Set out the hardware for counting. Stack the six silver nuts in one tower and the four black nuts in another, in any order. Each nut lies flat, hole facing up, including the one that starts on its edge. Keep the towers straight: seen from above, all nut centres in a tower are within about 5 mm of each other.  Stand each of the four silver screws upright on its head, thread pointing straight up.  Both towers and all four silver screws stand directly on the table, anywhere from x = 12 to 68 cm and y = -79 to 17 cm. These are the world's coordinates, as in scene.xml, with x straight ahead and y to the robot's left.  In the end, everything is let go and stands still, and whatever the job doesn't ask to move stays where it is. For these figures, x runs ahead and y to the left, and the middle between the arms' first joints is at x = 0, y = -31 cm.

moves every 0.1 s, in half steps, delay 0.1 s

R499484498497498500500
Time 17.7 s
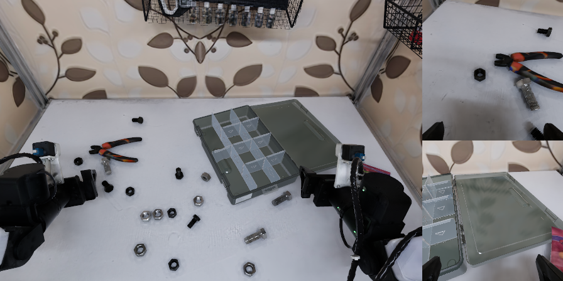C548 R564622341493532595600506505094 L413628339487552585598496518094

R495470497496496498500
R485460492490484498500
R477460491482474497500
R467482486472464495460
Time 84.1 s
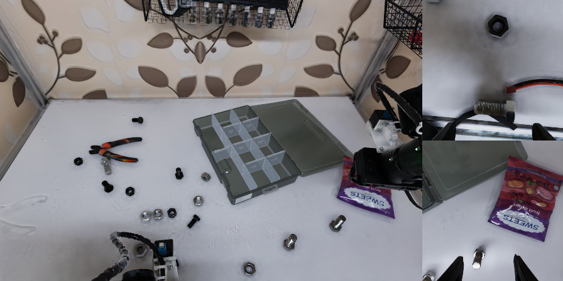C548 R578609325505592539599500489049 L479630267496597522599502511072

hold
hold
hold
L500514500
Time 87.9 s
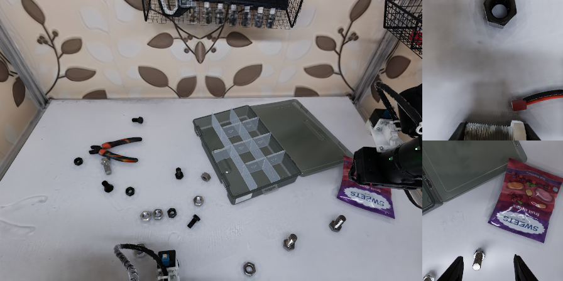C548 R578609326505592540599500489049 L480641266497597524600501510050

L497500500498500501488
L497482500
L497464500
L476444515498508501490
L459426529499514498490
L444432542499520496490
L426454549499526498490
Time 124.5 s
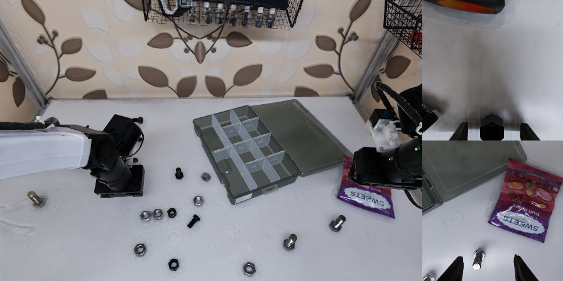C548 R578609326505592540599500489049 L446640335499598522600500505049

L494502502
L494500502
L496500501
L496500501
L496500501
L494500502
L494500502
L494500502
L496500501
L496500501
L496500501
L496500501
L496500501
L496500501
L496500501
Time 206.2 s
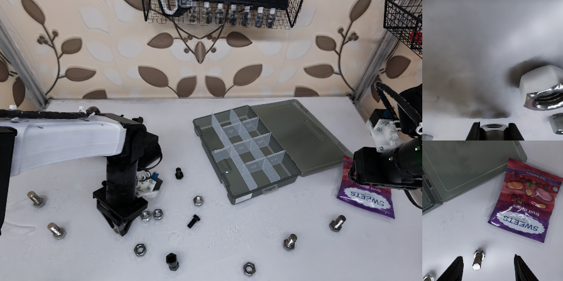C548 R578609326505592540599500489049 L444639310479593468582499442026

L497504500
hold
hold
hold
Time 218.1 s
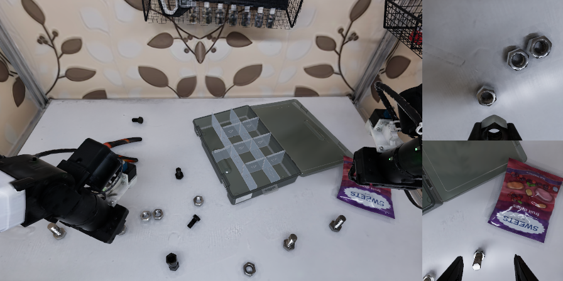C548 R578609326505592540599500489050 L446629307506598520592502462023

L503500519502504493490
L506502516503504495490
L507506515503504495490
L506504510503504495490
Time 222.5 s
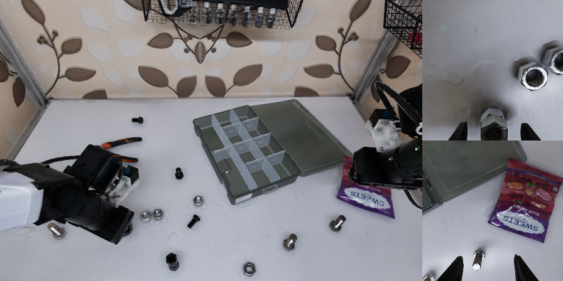C548 R578609326505592540599500489050 L445637311509597520592500460050

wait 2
L500478500
L500460500
L505438503500510500500
L511420507502522499500
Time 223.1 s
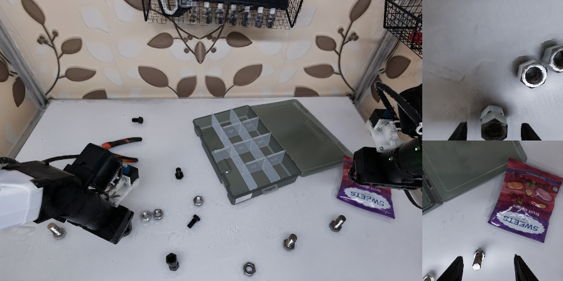C548 R578609326505592540599500489050 L445635311508598519591500459050

L515434506502536499500
L514456498500546500500
L513478494496554501500
L517486496496558501500
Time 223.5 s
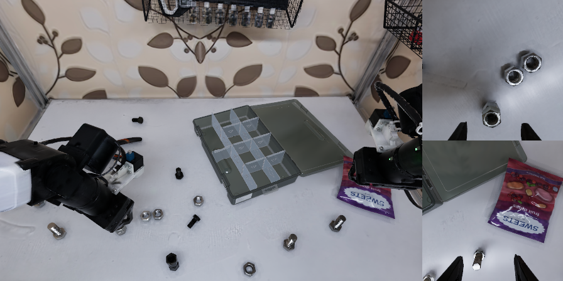C548 R578609326505592540599500489050 L448627313513597520584500445050

L521488503497560500500
L523492502498560501500
L523492502499560498500
L523492502499560498500
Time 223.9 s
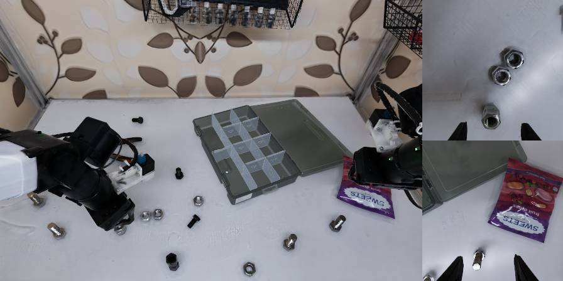C548 R578609326505592540599500489050 L450626314517598514566500424050

L524492503499560498500
L524492503499560498500
L523492502499560498500
L524490501499560498500
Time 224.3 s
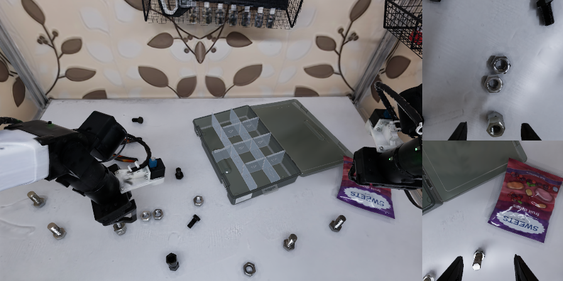C548 R578609326505592540599500489050 L453626316520598509542500409050

L523496499499558498500
L523500499496556498500
L520510496496546498500
L517516496496536498500
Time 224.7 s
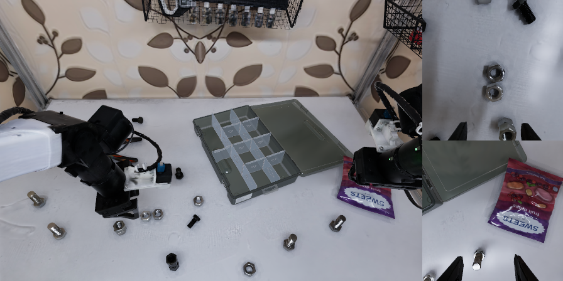C548 R578609326505592540599500489050 L456626319522597505517501401050

L515516493496526498500
L513512494497518497500
L513512497497512497500
L512512498499508496500
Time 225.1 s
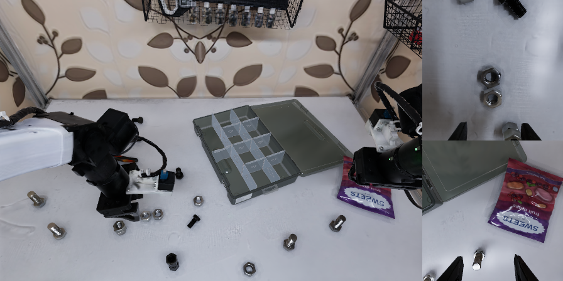C548 R578609326505592540599500489050 L456629319521598501505499400050

L512516495496506495500
L510516494496504495500
L509514489495504497500
L507512486495502497500
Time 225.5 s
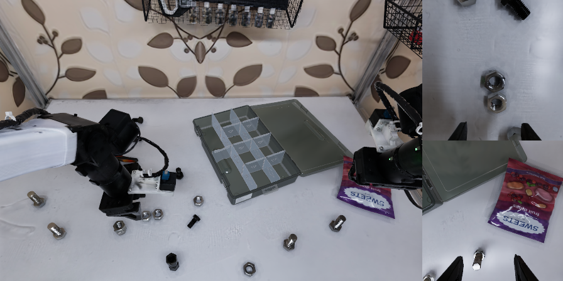C548 R578609326505592540599500489050 L457630320522597501503501400050

L506510485493502498500
L504508483493502498500
L506508485493502498500
L506508485493502498500
L506508485493502498500
L506506485493502498500
L506506485493502498500
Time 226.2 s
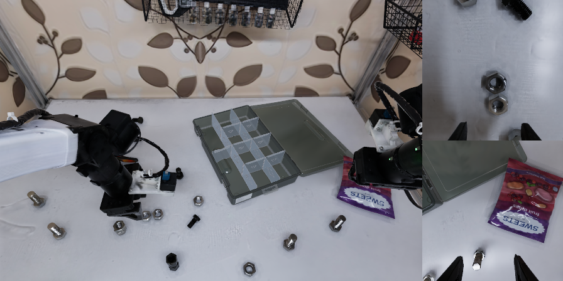C548 R578609326505592540599500489050 L457631320523597502503501400050

L504506486494502500500
L502506487
L501506486
L501506486
L503506485
L502506487
L502506487
L502504487
L502504487
L502504487
L502504487
L502504487
L504504489
L504504492
L502504493
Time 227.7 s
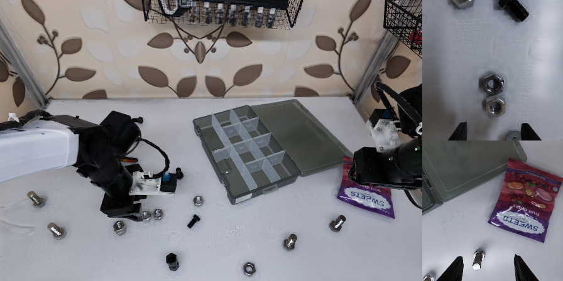C548 R578609326505592540599500489050 L458631320523597501502500400050

L500502494
L502502496
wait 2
L503514497
L504526499
L504526499
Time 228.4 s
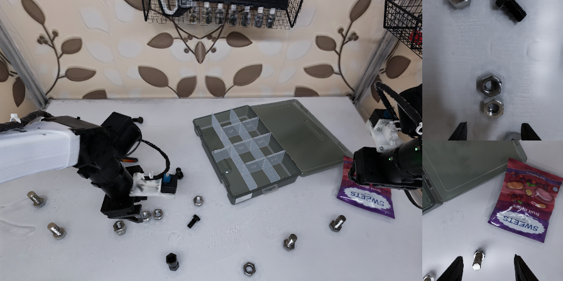C548 R578609326505592540599500489050 L458632319523597499502499400050

L504524502
L505518506
L505518506
L504520505
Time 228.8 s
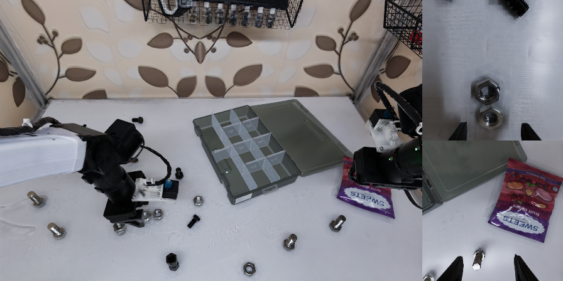C548 R578609326505592540599500489050 L458636318523597499502498400050

L503518503
L503518503
L503518503
L503514503
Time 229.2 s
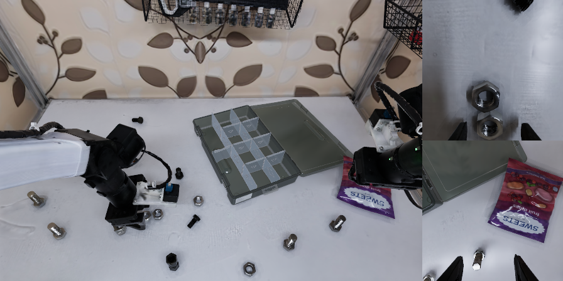C548 R578609326505592540599500489050 L458639318523597498502498400050

L504508505
L502502506
L503502503
hold
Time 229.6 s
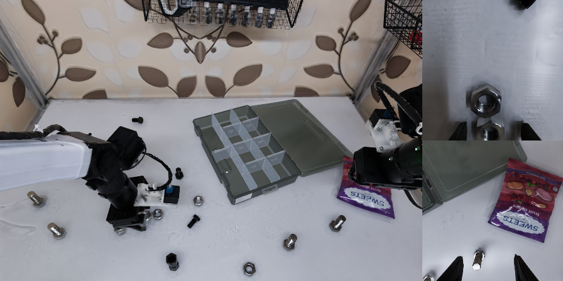C548 R578609326505592540599500489050 L458640318523597498502498400050

hold
hold
hold
L500500500500500500460
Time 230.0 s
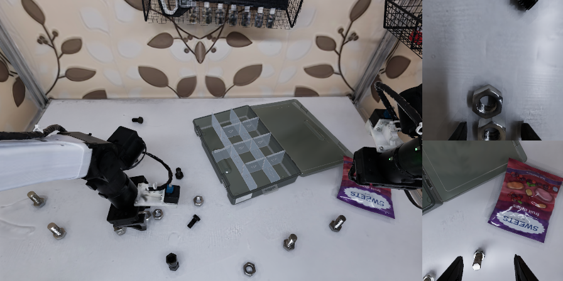C548 R578609326505592540599500489050 L458640318523597499502498400050

L500500500500500500460
L500500500500500500479
L500500500500500500489
L500500500500500500489
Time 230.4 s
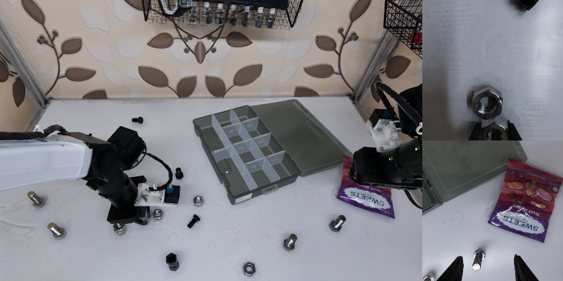C548 R578609326505592540599500489050 L458641318523597499501499400023

L498500501500500500489
L498482501
L500464500
L494438500500492500490
L490412498502484499490
L481408496506470498490
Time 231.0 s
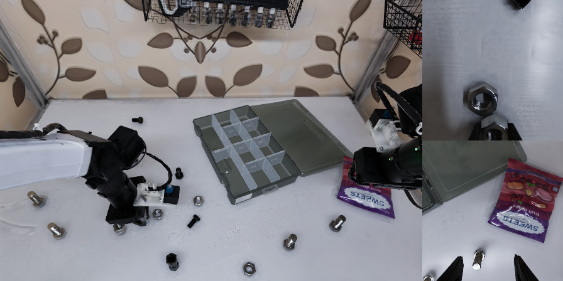C548 R578609326505592540599500489050 L458639317522597497502496400023

L473416489506460498490
L465438483504452499490
L457458477501446502490
L452470475500444503490
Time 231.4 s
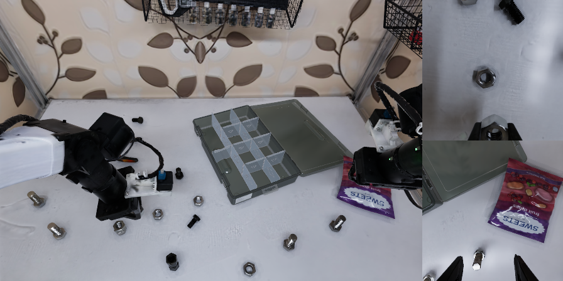C548 R578609326505592540599500489050 L456628315525597503518499402023

L452468480501442504490
L454472486503444503490
L457476489504448505490
L466482494504460505490
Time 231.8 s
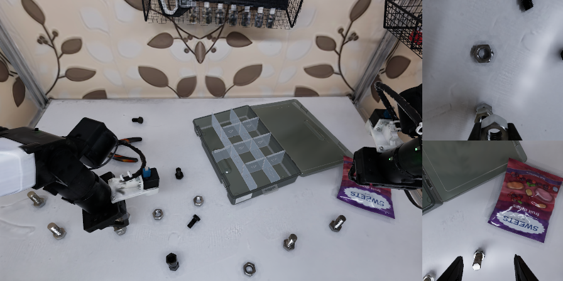C548 R578609326505592540599500489050 L450625310523597506541496409023

L472492500504468505490
L475500505505474503490
L475504505505476503490
L481496511510482502490
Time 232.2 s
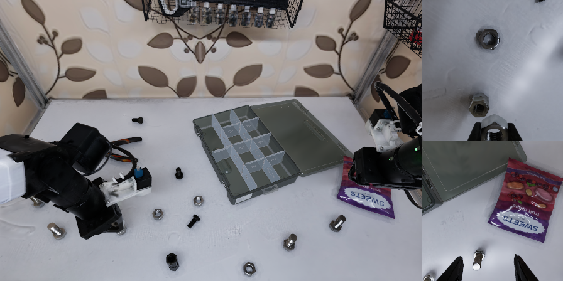C548 R578609326505592540599500489050 L448627308520598506553494416023

L487492519513486502490
L490494522513490502490
L490500519513492502490
L489498518511494501490
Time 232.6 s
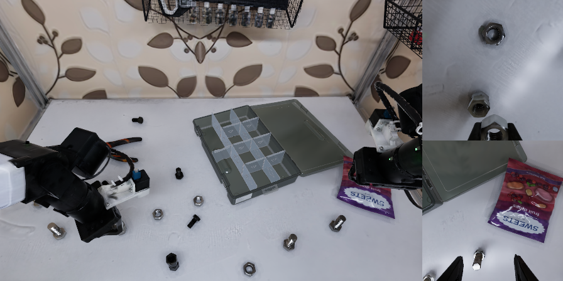C548 R578609326505592540599500489050 L447628307520598508557495418023

L490494516510494502490
L490488519510494502490
L491488518510494502490
L491488518510494502490
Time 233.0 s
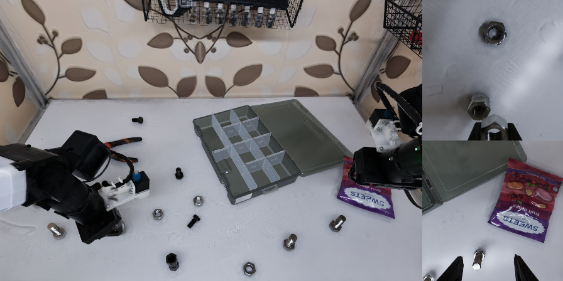C548 R578609326505592540599500489050 L447630307520598508557495418023

L490488516510494502490
L490488516510496502490
L490488516508496504490
L489488515508496504490
L489488515508496504490
L489488515508496504490
L489488515508496504490
L489488515508496504490
L492488515507496502490
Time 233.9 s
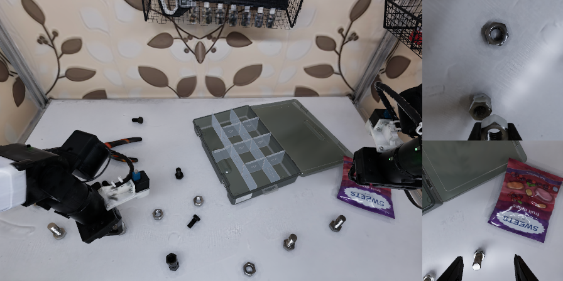C548 R578609326505592540599500489050 L446630308519598509558496418023

L495488512508496501490
L499488511507498499490
L502488509506498498490
L501490507
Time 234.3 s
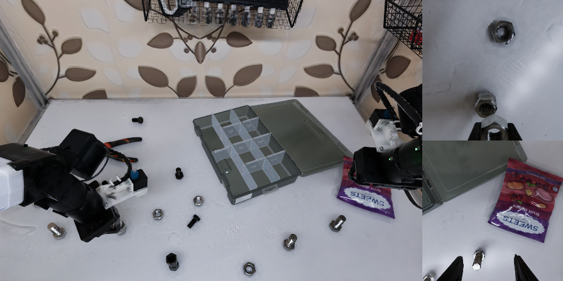C548 R578609326505592540599500489050 L445629309518598511559498419023

L501492507
L501492507
L502492506
L502492506
L502492506
L502492506
L502492506
L502492506
L501494504
L503496503
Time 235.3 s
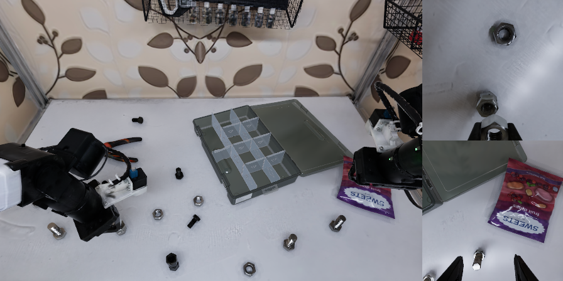C548 R578609326505592540599500489050 L445628309519598512559498419023

L503496503
L503496503
L501506507
L498514510
L499520511
L498526507
L498528501
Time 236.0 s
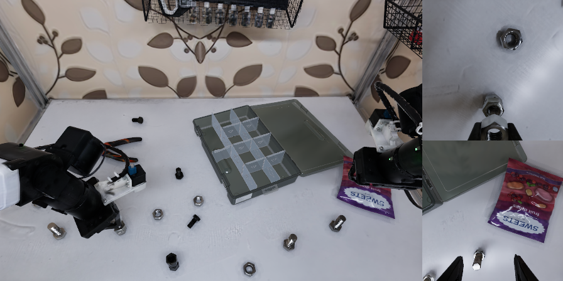C548 R578609326505592540599500489050 L445628311519597515560500420023

L499532496494502502490
L500532494494504502490
L499534493494504502490
L499530493494504502490
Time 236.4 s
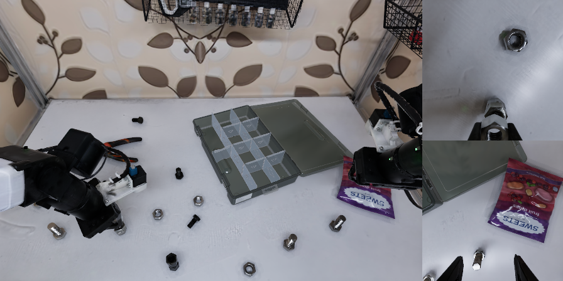C548 R578609326505592540599500489050 L445630312519597515561500420023

L499526493
L500520494
L499518493
L498518491494504502490
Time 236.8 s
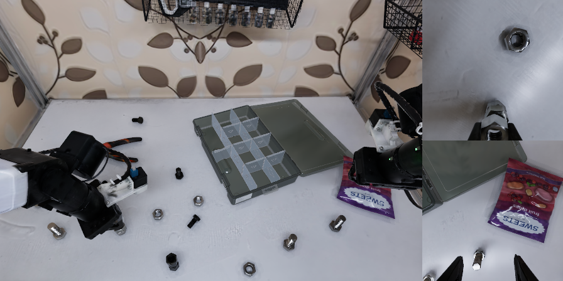C548 R578609326505592540599500489050 L445632312519597515561500420023

L498518491494504502490
L498518491494504502490
L498520491494502502490
L498520491494502502490
L499516493
L500512494
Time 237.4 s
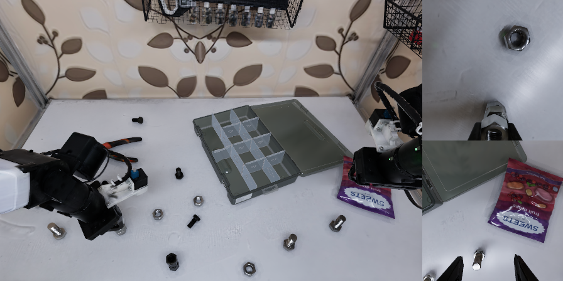C548 R578609326505592540599500489050 L445633312519597514560500420023

L500510494
L500510494
L500510494
L499510493
L499510493
L500510494
L500510494
L500510494
L500508494
L500508494
L500508494
L500508494
L500508494
L499506496
L499504496
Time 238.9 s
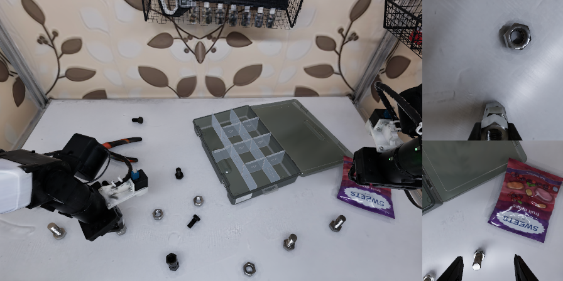C548 R578609326505592540599500489050 L445634311519597513560499420023

hold
hold
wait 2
L500500500500502500529
L500500500500502500529
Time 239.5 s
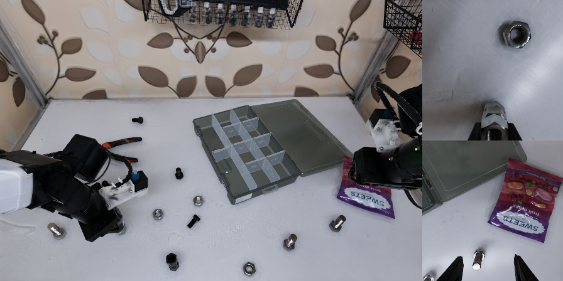C548 R578609326505592540599500489050 L445634311519597512560499420027

L500500500500502500519
hold
hold
hold
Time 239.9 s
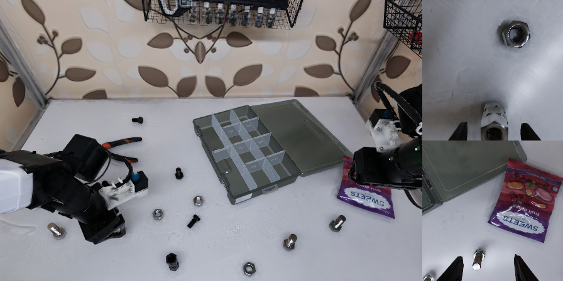C548 R578609326505592540599500489050 L445634311519597512559499420050

L500482500
L500464500
L519442507500490500500
L538422520503482497500
L561432529504470499500
L569454528502460499500
